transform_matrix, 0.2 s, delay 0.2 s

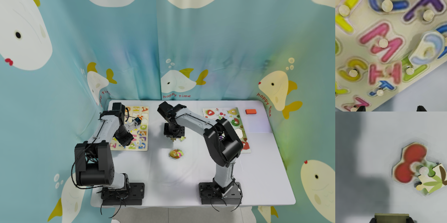R 263 -14 59, 1 2 -100, -8 -100 -2, 27. L 235 240 69, -1 0 -100, -71 -70 1, 50. Camera -115 18 930, 52 0 -85, -1 -100 0
right matrix: 0.997 -0.079 0.014 0.263 -0.079 -0.997 0.024 -0.014 0.012 -0.025 -1.000 0.059; gripper: 0.027
left matrix: 0.705 -0.709 -0.011 0.235 -0.710 -0.705 0.003 0.240 -0.010 0.006 -1.000 0.069; gripper: 0.050

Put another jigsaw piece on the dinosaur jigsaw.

right matrix: 0.998 -0.061 -0.014 0.259 -0.061 -0.998 0.003 -0.021 -0.014 -0.002 -1.000 0.067; gripper: 0.012
left matrix: 0.705 -0.710 -0.009 0.235 -0.710 -0.705 0.003 0.240 -0.008 0.005 -1.000 0.069; gripper: 0.049
